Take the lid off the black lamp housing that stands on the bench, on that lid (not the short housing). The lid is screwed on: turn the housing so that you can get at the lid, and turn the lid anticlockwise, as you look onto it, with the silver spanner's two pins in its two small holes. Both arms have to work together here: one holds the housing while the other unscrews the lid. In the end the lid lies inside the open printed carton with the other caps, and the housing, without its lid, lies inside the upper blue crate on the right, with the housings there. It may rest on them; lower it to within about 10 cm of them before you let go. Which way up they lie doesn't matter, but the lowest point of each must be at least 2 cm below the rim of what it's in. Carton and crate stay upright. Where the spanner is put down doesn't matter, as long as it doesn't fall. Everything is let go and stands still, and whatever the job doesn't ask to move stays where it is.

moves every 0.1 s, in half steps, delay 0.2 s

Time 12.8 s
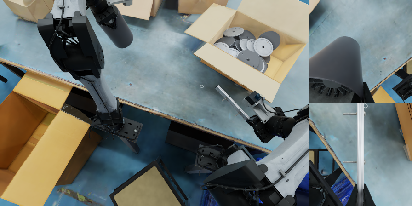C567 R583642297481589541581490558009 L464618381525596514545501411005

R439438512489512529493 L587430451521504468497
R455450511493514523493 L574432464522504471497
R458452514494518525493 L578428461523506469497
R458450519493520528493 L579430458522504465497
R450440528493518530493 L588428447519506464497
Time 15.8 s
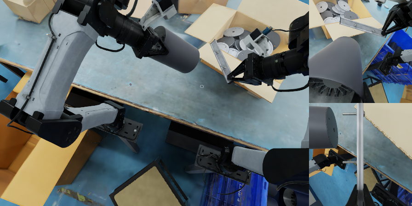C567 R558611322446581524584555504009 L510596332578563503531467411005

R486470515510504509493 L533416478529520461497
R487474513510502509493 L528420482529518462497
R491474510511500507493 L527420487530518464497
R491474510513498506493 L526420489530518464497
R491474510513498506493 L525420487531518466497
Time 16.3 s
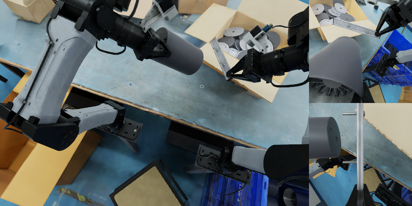C567 R557610323445580524583556501009 L511595330580560502529465411005

R491476510513498506493 L525422487531518466497
R492478509512498504493 L524426490529516467497
R496486506510498503493 L521434495524514473497
R497490503507500502493 L518448502520510478497
R499494503 L515462507516506486497
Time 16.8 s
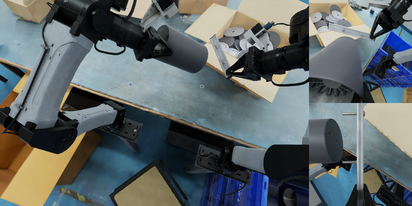C567 R556608324443578526581558502009 L513591328584554502523468408004

R501496502 L512476511511504490497
L506488511509502495497
L503494509
L501500508
L500502506
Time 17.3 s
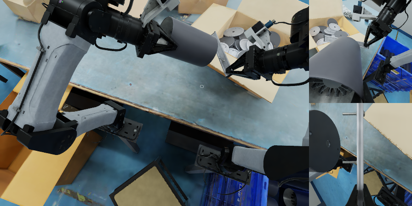C567 R556607324442577528581559504009 L515585328588547502516472405004

L499502504
L499502503
L499502503
R499502498 L501498502489492499497
L505492502478488499497
R497500497499500503493 L506488504465482497497
R495500498 L507486508459478497497
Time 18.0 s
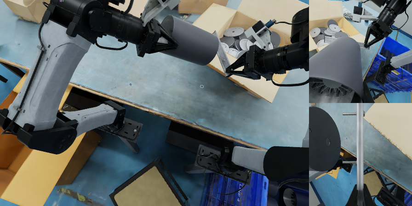C567 R556607324443577528581559504009 L515584329589546502518470406004

R493498498498498505493 L507486508453474497497
R492498496498498507493 L507486508451472498497
R490498497498498507493 L507488508448472497497
R490498497498498507493 L506488511449472498497
R490498495498498507493 L507492515449470498497
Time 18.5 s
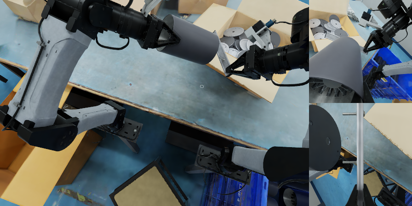C567 R555606324441576529580560505009 L517581330589545503528448419004

R490498495498498507493 L506492517449470498497
R490498495496500508493 L503494516449470498497
R490500495496500508493 L504494518447470499497
R489500493496498508493 L503494520447470499497
R489500493496498508493 L503496520447468499497
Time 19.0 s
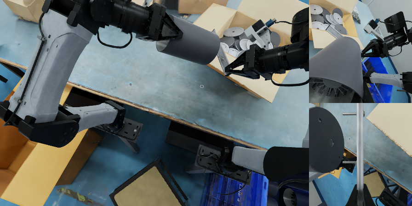C567 R554606325440574529578562505009 L518579332590544503537428442004

R489500493496498508493 L500498519447468499497
R489500491496498508493 L498500520447468499497
R489500491496498508493 L497500522447468499497
R489500491496498508493 L496502527445468500497
R489500491496498508493 L496504525445468500497
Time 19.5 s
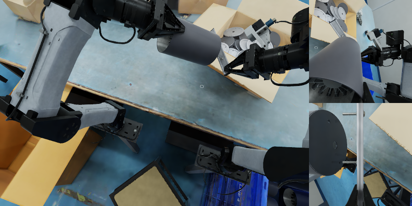C567 R553605325438573529577564506009 L519577335590543504543415470004

R489500491496498508493 L497504522442468498497
R489500491496498508493 L495506516447472499497
R489500491496500508493 L496506512451474500497
R490500491496500506493 L494508508464480500497
R491502492496500506493 L494510502473486501497
